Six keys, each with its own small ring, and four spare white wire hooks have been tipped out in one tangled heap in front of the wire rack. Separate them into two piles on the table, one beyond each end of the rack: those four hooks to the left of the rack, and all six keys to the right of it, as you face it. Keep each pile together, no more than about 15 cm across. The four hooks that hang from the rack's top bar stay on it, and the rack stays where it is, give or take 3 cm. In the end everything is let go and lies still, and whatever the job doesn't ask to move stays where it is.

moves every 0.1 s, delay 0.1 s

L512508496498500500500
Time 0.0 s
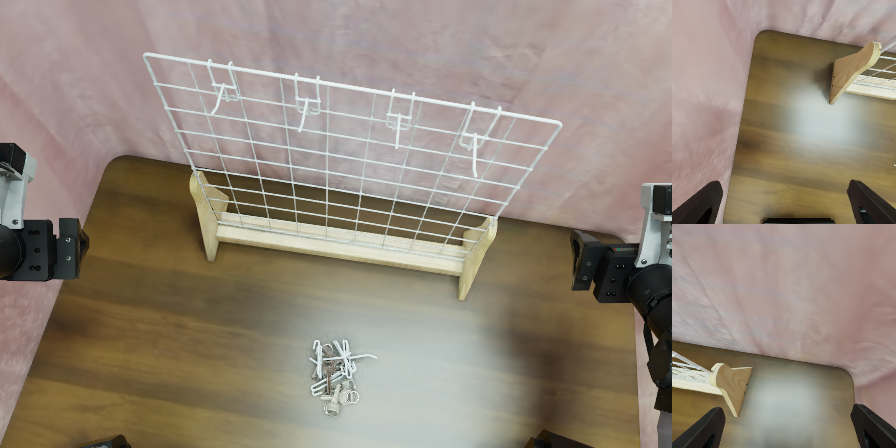C566 R592661313502557582600498499092 L414663310504590544600496500092

L525516492496500500500
L542526486494500500495
L550527482494497500495
L553528480495494501494
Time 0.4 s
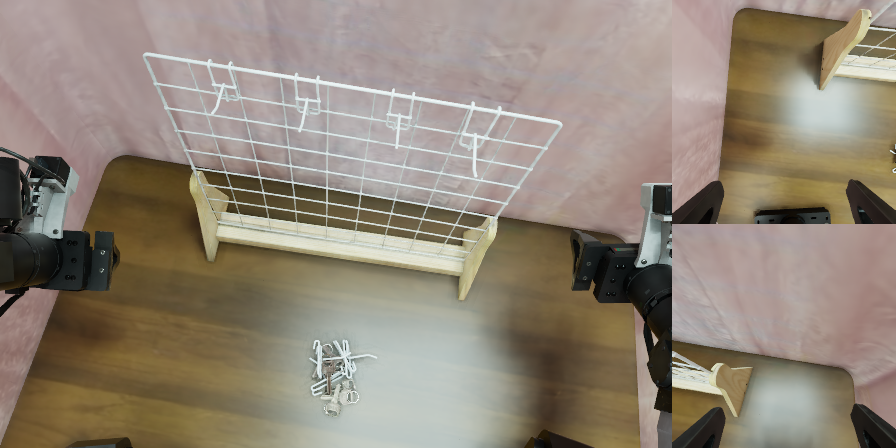C566 R592661313502557582600498499092 L427672306507594534600496493088

L551530481495491501494
L550533483494490501494
L550533484495488500494
L552533485494488500494
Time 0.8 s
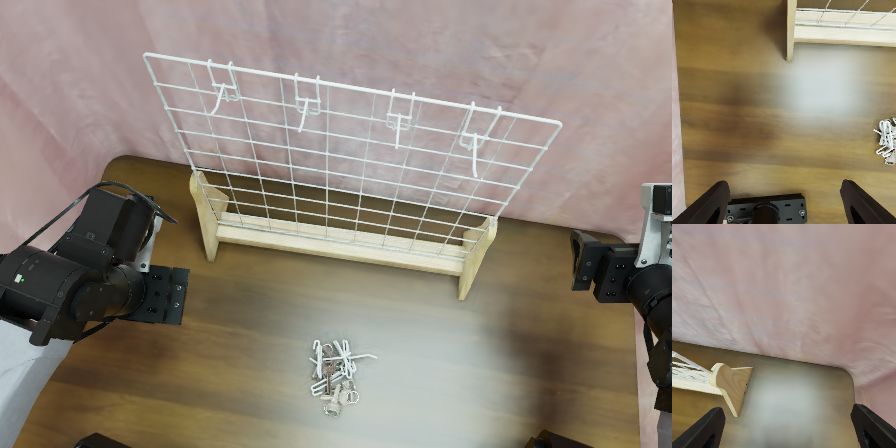C566 R592661313502557582600498499092 L447683298505597525600497491080

L554537486493488500494
L555539487492489500494
L556539486492489500494
L557538486492490500494
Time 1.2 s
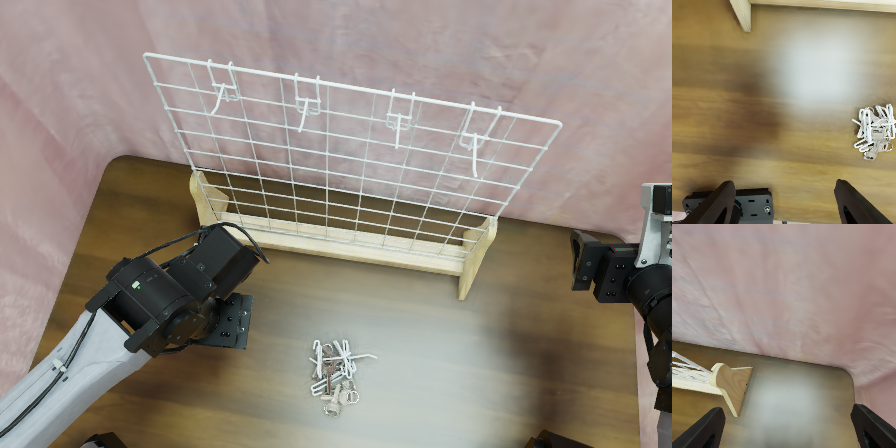C566 R592661313502557582600498499092 L465695291502599515600499493071

L559539484492491500494
L559538482491492499494
L560536482491493498494
L555528485492493496494
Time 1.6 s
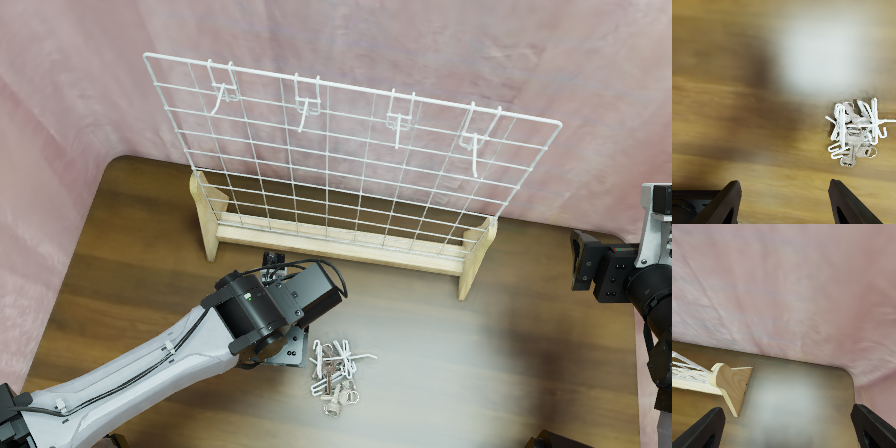C566 R592661313502557582600498499092 L483710285497600507600503496063

L550521487493494495494
L537513490494494496494
L528508492495495497494
L517503494496496498494
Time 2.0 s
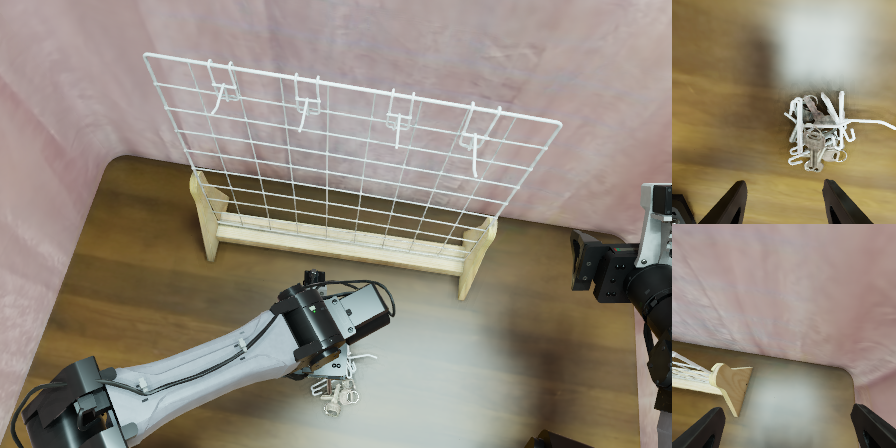C566 R592661313502557582600498499092 L495717282500600502600500499054

L509500495497497499494
L505498496497498499494
L504498497497498499494
L504498497498498499494
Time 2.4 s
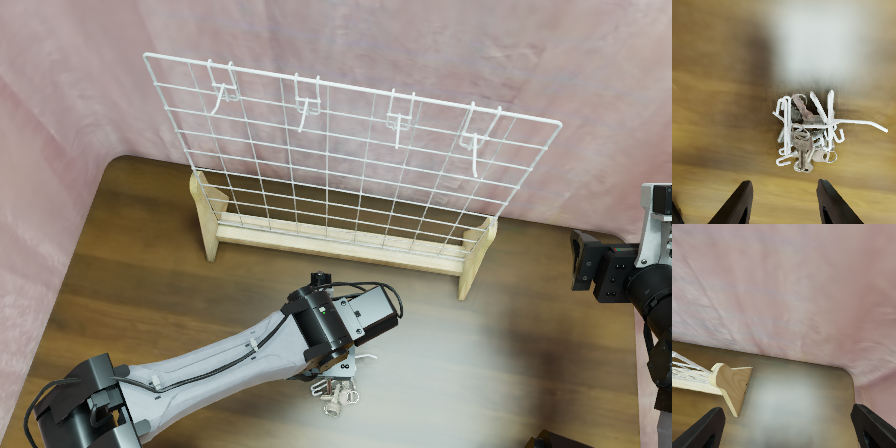C566 R592661313502557582600498499092 L497717282501600501600499500046

L504498497498498500494
L502498497498499500494
L500499497498500501494
L497501496498500502494
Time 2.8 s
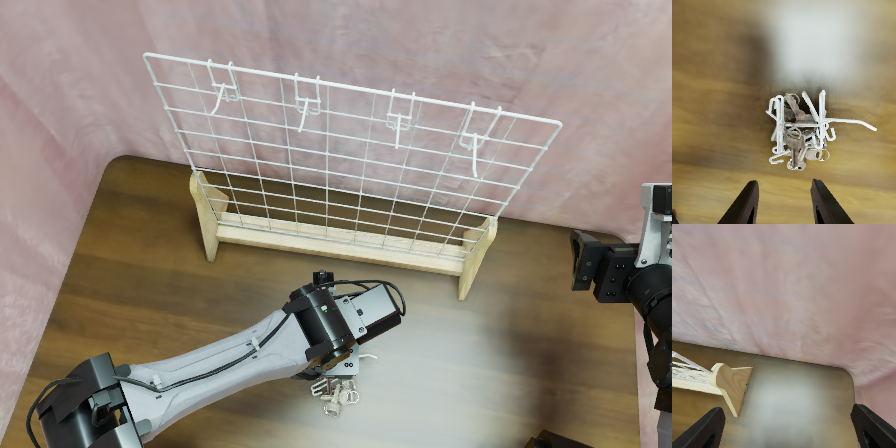C566 R592661313502557582600498499092 L499716282503600500600497501036

L497501497499500502494
L496501498499500502494
L496500498499500502494
L496500499499500501494
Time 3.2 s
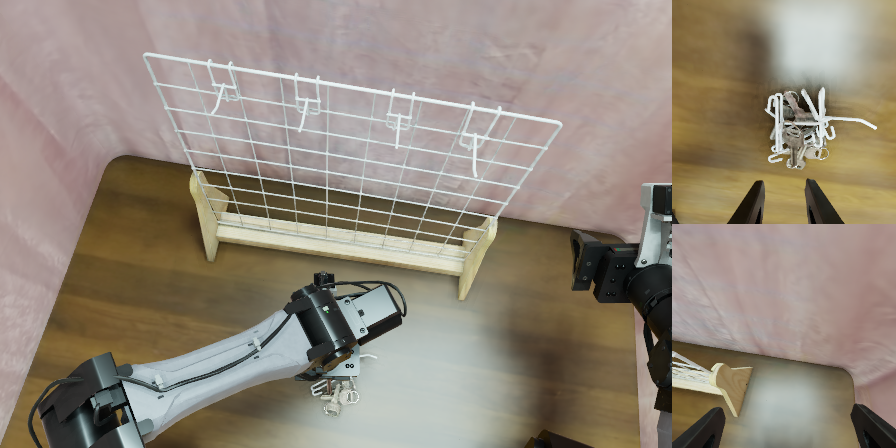C566 R592661313502557582600498499092 L499717281502600499600498501029

L497500499
hold
hold
hold
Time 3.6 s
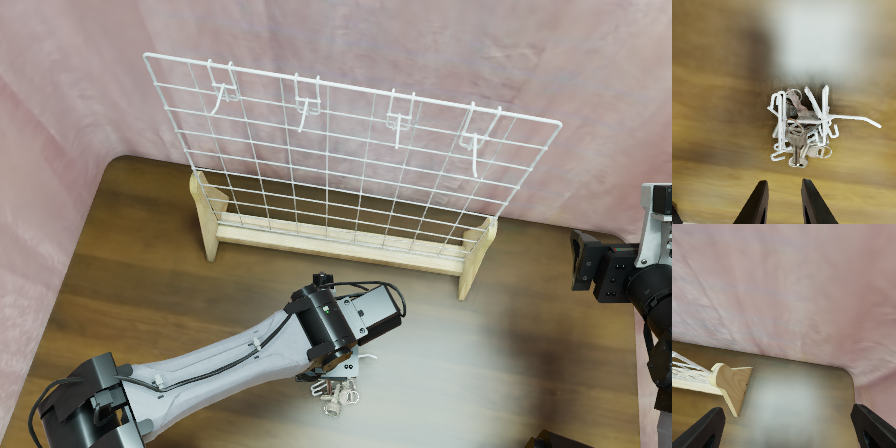C566 R592661313502557582600498499092 L498717281501600499600499501026

L497506511500500500507
L496512521500501500507
L495518530
L496521535
L502517526502503498500
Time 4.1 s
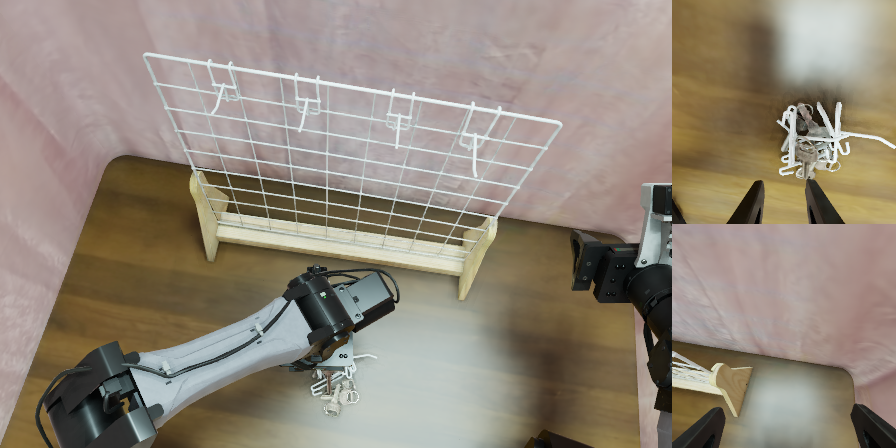C566 R592661313502557582600498499092 L495721287498600496600502504032

L507511517503504496500
L509512510504504496500
L508516508503503496500
L506524505503503497500
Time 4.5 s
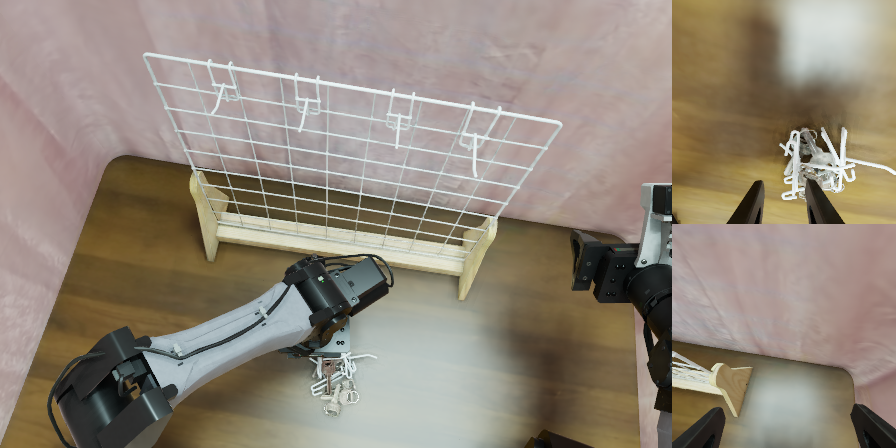C566 R592661313502557582600498499092 L495723290500600497600500503032

L504530504502503499500
L504527504502502499500
L505521506502502498500
L505513506503502497500
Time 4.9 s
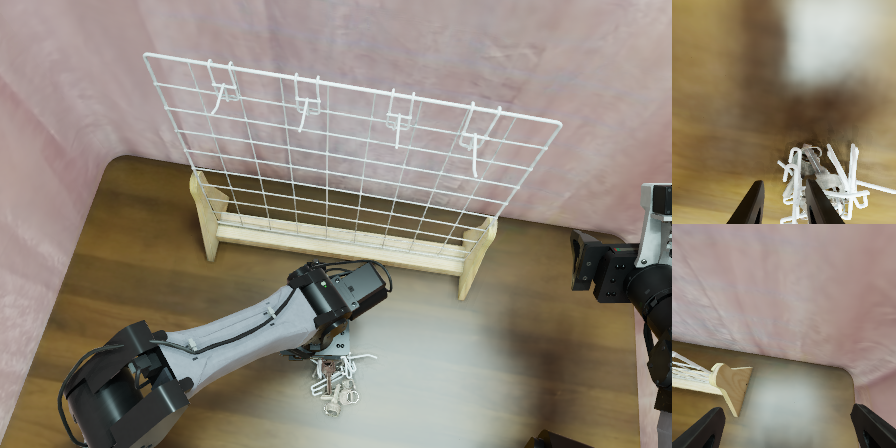C566 R592661313502557582600498499092 L495730290499600497600501502032

L504509505503502497500
L503508504502502498495
L503507503502502498495
L503506503502502499494
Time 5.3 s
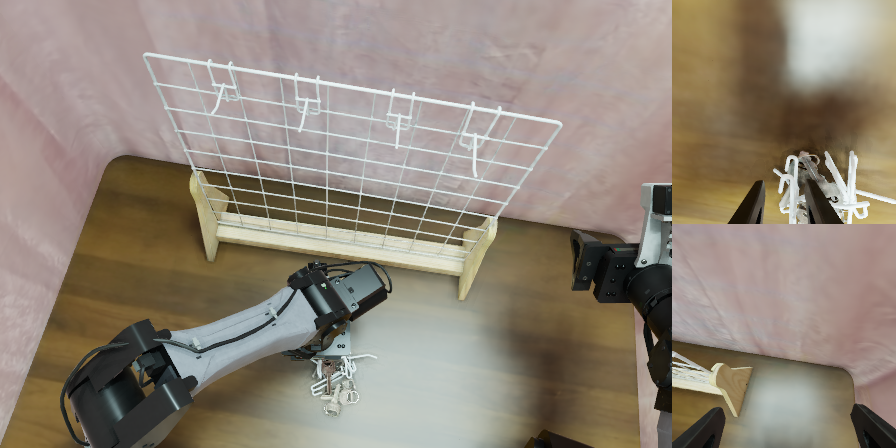C566 R592661313502557582600498499092 L496731290500600497600500502028

L502506503502502499494
L501505503501502499494
L500504502501501499494
L501503501500501500494
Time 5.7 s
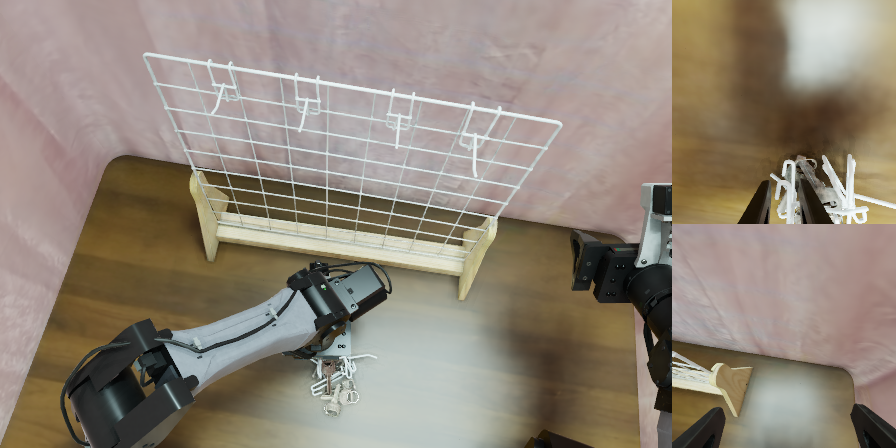C566 R592661313502557582600498499092 L496732291501600498600499501020

L501501500500500500494
L501500500500500500494
L501498501500500500494
L500492504500500500495
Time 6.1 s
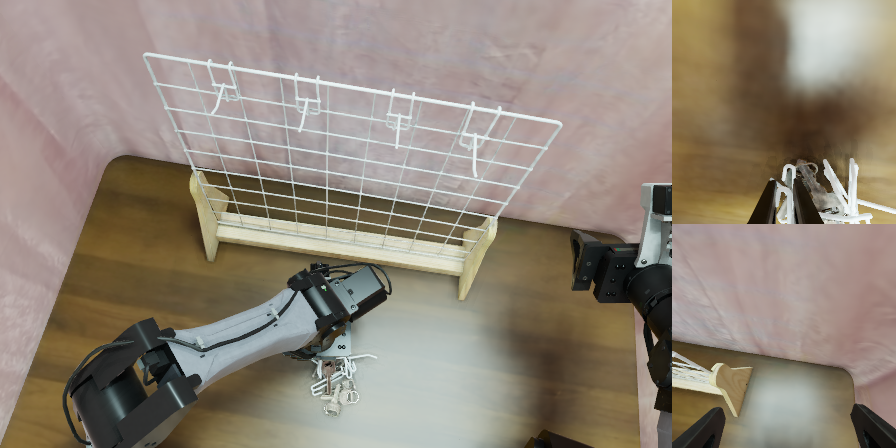C566 R592661313502557582600498499092 L496733291501600498600499500011

L499486508500500500495
L499478511500500500495
L497472513500499500495
L495468508499499501507
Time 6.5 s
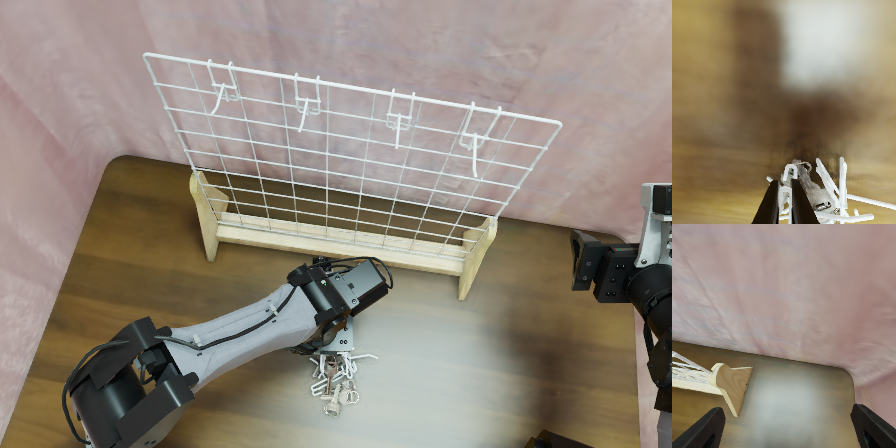C566 R592661313502557582600498499092 L498728294503600500600497500010

L493467503
L493464499
L492462497
L492469497
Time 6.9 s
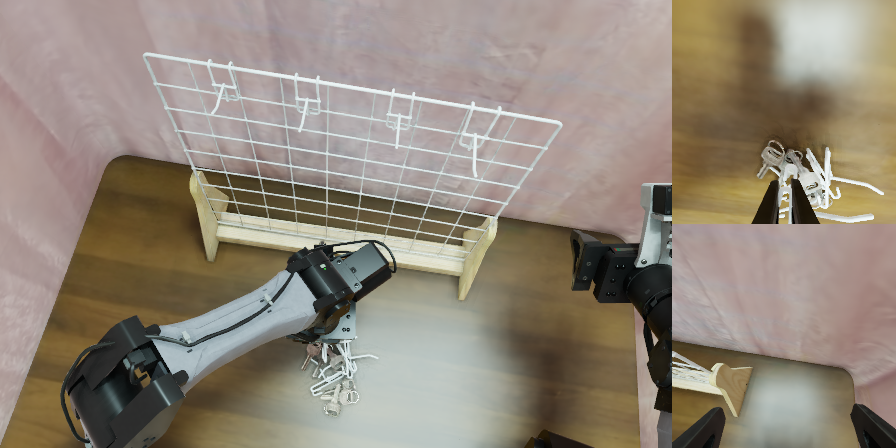C566 R592661313502557582600498499092 L498722296502600499600498500010

L491476497
L491482497
L493483498
L494483499
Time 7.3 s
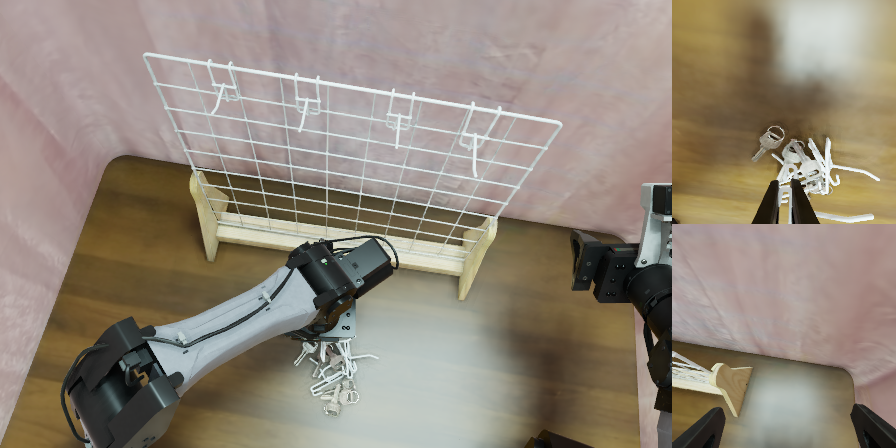C566 R592661313502557582600498499092 L497721295501600498600499500010

L495483499
L496484500
L499487500
L500493500
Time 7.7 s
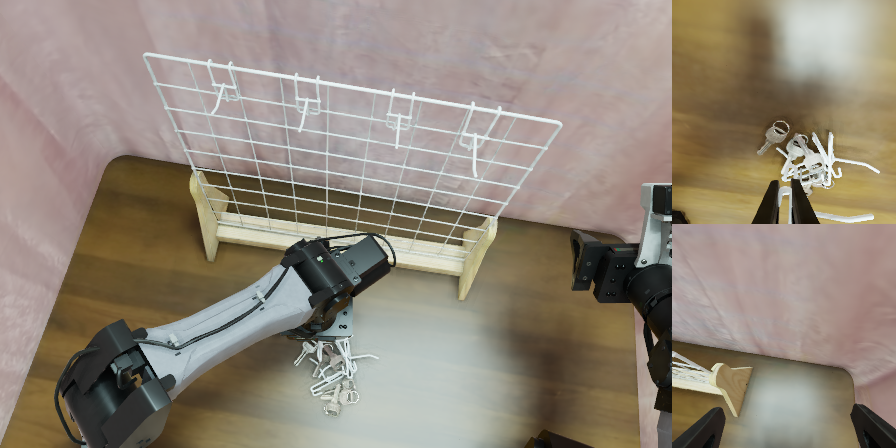C566 R592661313502557582600498499092 L496717295501600498600499500010

L500499500
hold
hold
hold
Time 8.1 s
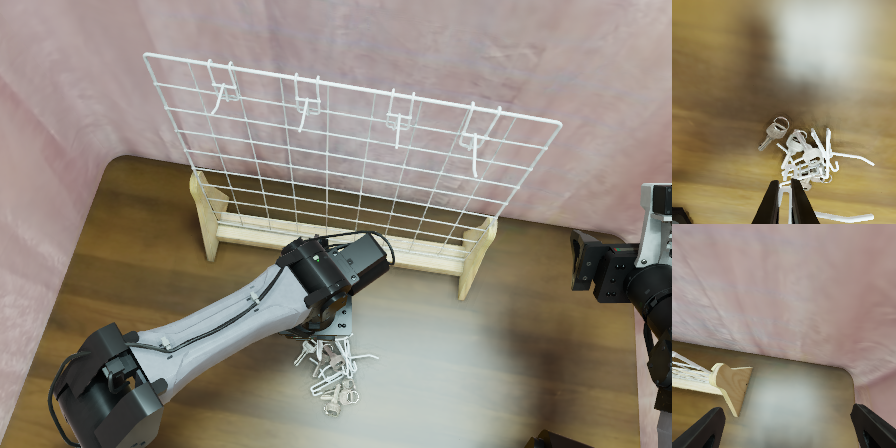C566 R592661313502557582600498499092 L496716295501600498600499500010

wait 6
R489506497497501502500 L484503499
R478513494494502503500 L467505499500498500500
R464523490489505505495 L444507497500497500500
R459531485485509507495 L433505498502497498500
R458534481484513507494 L429504498503498497500
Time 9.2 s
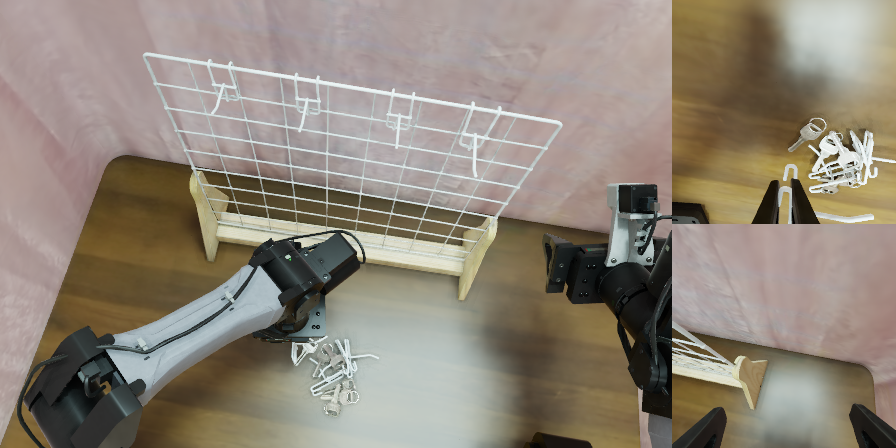C566 R576667312493565575600504505087 L476718293499600496600502507010

R462535480483517507494 L429506499504499497500
R464537481482520506494 L429509503503500498500
R465538483482522505494 L429511506503501498500
R465539484481523504494 L431511516503502498500
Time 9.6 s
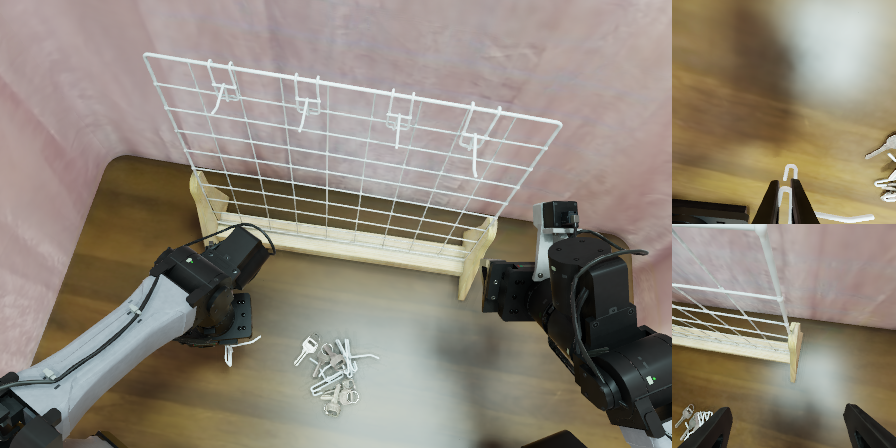C566 R559676306492576564599511500080 L454719293500600496599500514010

R464535484483523504494 L432511524503503499500
R464530485485522504494 L441510541503505499500
R461523486487521504494 L447512551503506499500
R458522487487521504494 L460512567502506500500
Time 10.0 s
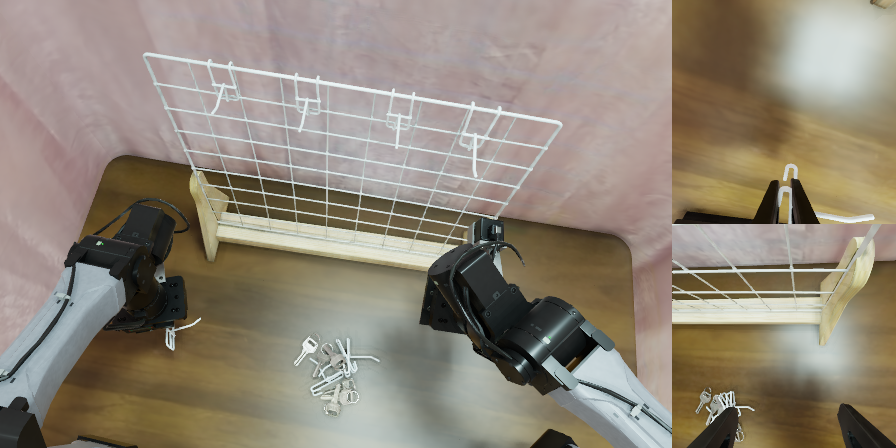C566 R543690301497588547598512484071 L432722302502600495598499521010

R456524486486520504494 L469509578503505500500
R456526485486519503494 L479507583504504500500
R454527483485518503494 L484507580503502500500
R452528482484517503494 L488515561
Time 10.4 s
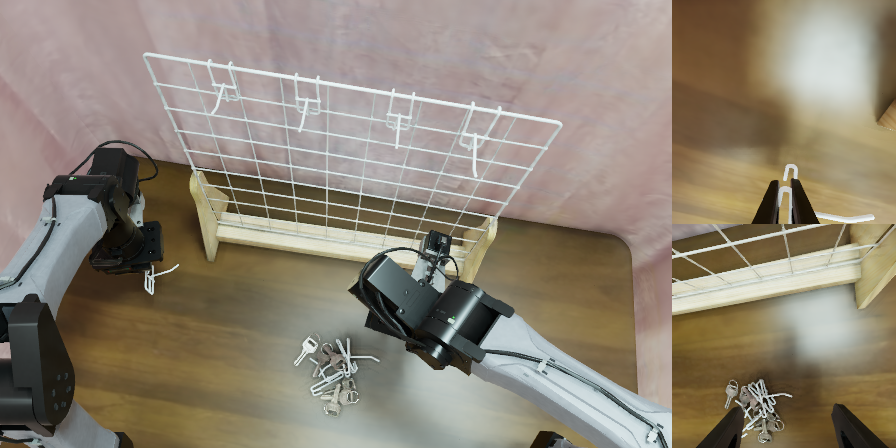C566 R525700298500594534594512468063 L423723329503600500598497520010

R451529480482516502494 L491523544498500501500
R452529479482516501494 L495528517496500501500
R452529478481515500494 L497529505496500501500
R456528477481514499494 L499521499497500500500
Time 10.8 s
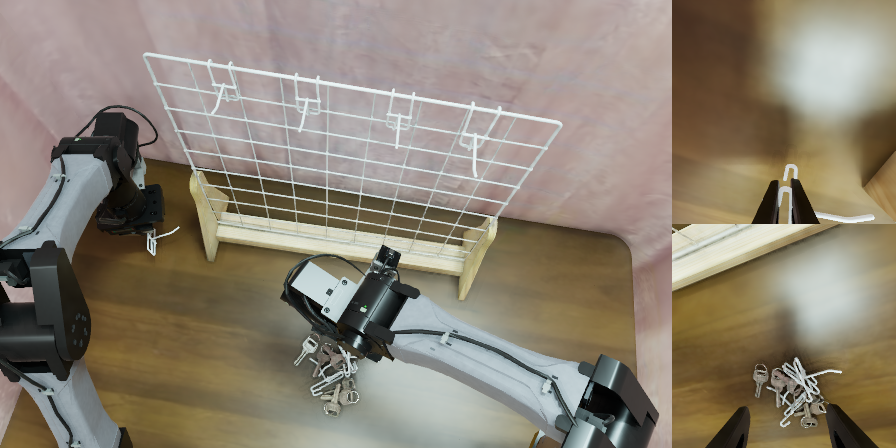C566 R506710294499598519589510455054 L421728340503600500598497520010

R460527477482513498494 L499517500
R470523479484512497494 L499517499498500500516
R478520480485510496494 L498517499498500501516
R488514482488508495494 L499512499498500501510
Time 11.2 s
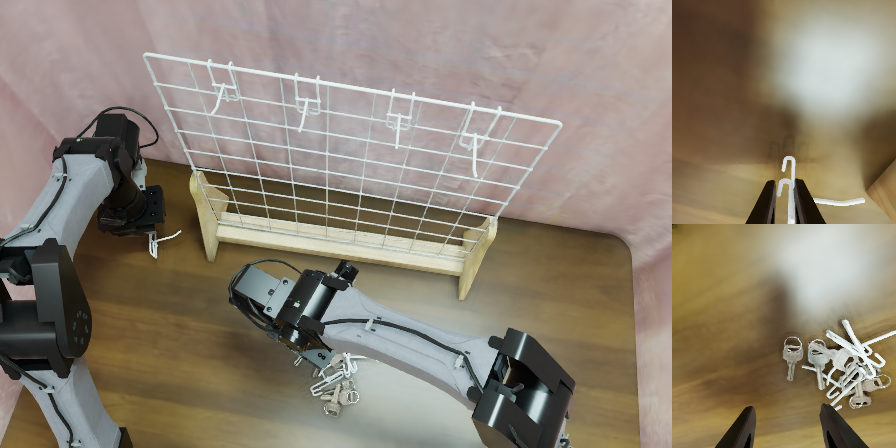C566 R491718291496600506583506445046 L421728340503600500598497520024

R495511485490506494494 L499506499
R503507486492503493494 L499495499
R508504488494502493494 L499484499
R511503489495501493494 L499485499
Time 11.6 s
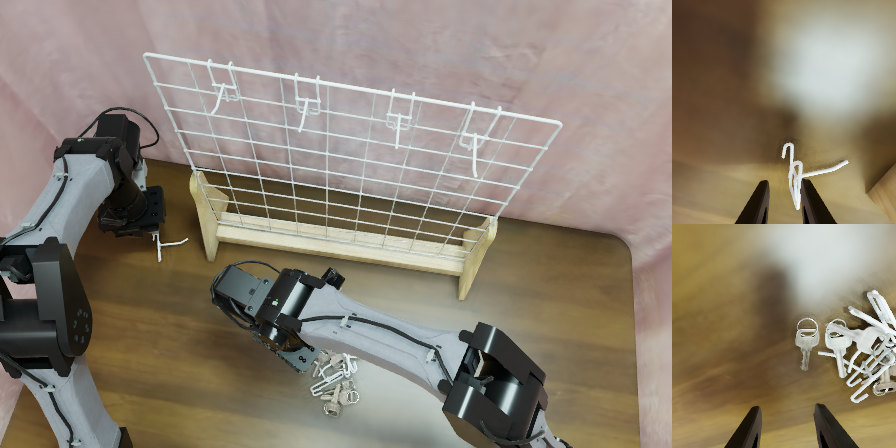C566 R487720289495600501581504441037 L421728341503600499598497520024

R511503490495501493494 L499489498
R511503491496500493494 L500495495
R511503491496500493494 L500496495
R510503492497500493495 L499496497
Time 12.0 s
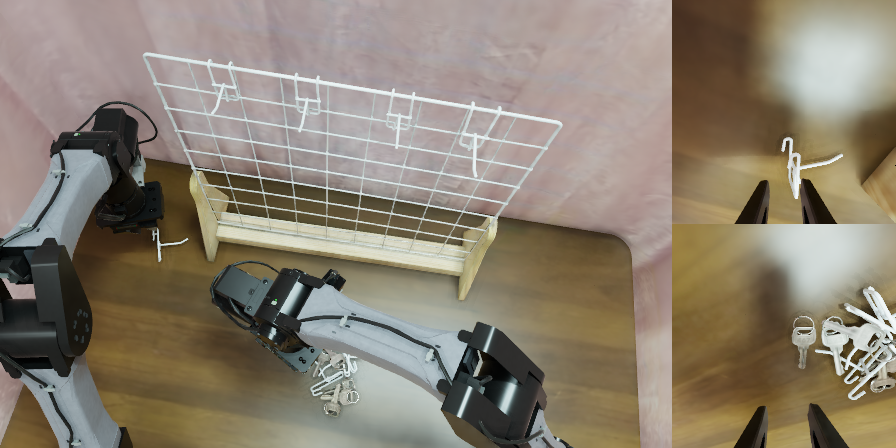C566 R488720288497600500580502441029 L421726341503600499598498520024

R509503494497500495500 L499496498
R506502496498500496500 L499496499
R504501499 L499497500
L499498500
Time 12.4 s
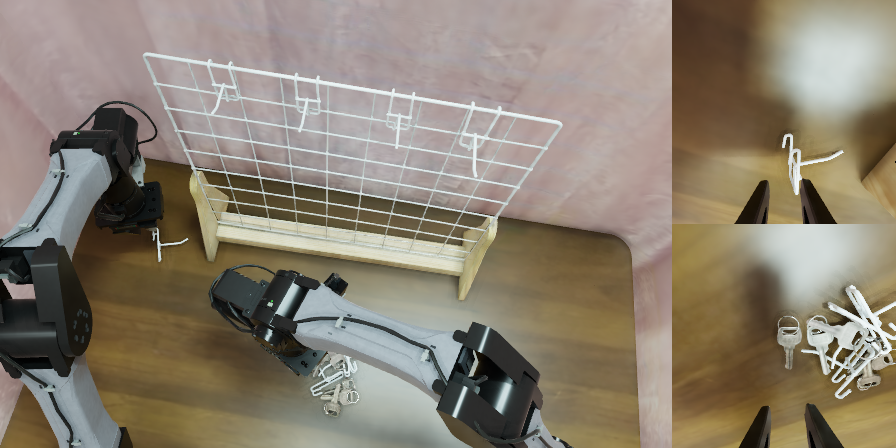C566 R490720287502600497580497441027 L421725340503600498598498520024

hold
hold
hold
hold
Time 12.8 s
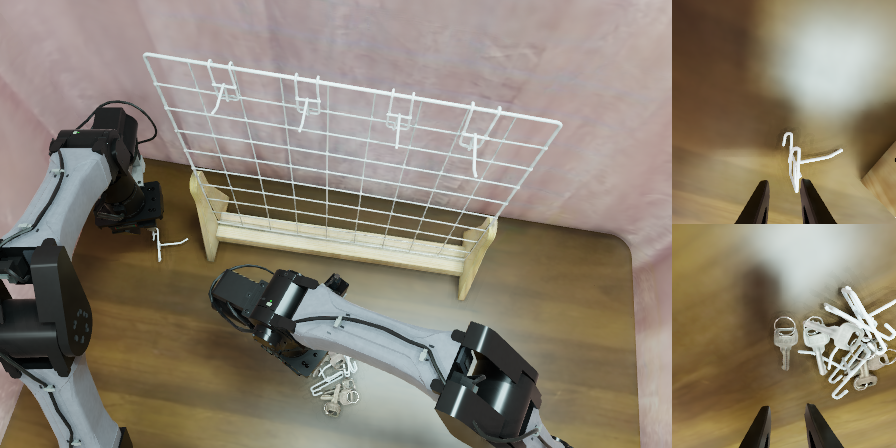C566 R490721287502600497580496441027 L421725340502600498598498520024

R499505501
R498511502
R498524502
R498536502
R499540501
R497537502
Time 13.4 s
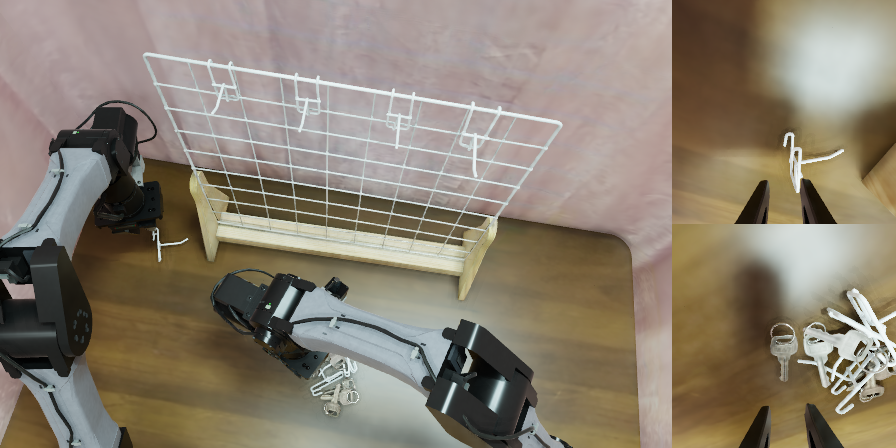C566 R491728286505600495580493441027 L421725340502600498598498520024

R494527504502500504500
R493521504502500504500
R495517504502500504500
R496515503501500503500
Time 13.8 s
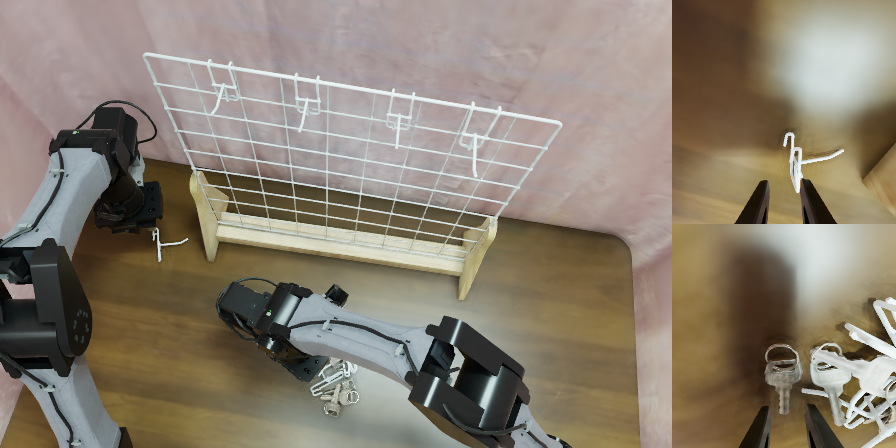C566 R490734286503600496580495441027 L421725340502600498598498520024

R498512502
R498509502
R499507501
R499507501
